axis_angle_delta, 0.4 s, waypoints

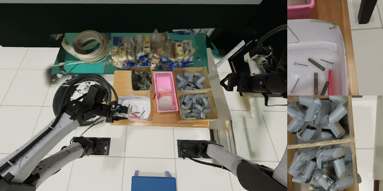R 275 -356 315, 47 1 -88, -1 -100 -1, 92. L 169 99 146, -3 -75 -66, -100 5 -2, 32. Camera 59 -1 724, 35 2 -94, 3 -100 -1

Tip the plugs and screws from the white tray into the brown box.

right position: 0.0 0.0 0.0
left position: -1.8 -0.1 -2.0; rotation: 0.99 -0.02 -0.11 0.1; gripper: 3.1
